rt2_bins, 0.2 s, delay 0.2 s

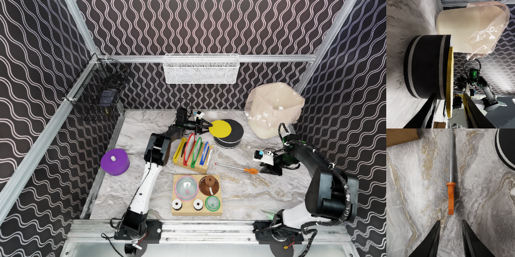R 263 -278 75, 12 46 -88, 97 -25 0, 32. L 523 -33 78, -9 -99 -7, 0 -7 100, 40. Camera -130 56 870, 63 1 -77, 1 -100 -1

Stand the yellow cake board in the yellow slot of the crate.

0 128 128 128 128 128 128 162 128 128 127 128 129 129 221
